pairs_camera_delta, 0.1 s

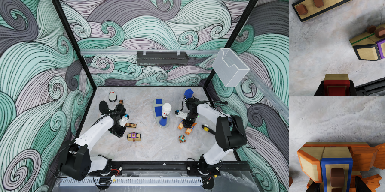R 327 218 903, -1 64 77, 64 -59 50, 48. L -167 260 793, -1 65 76, 90 34 -28, 31. Camera 869, 0 -66 -75

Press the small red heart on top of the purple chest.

R: position x=+0 y=+0 z=+0 rotation rx=-0.1 ry=+0.0 rz=+0.0 grip=-1 | L: position x=+33 y=-14 z=-12 rotation rx=-0.4 ry=-8.0 rz=-9.7 grip=-31
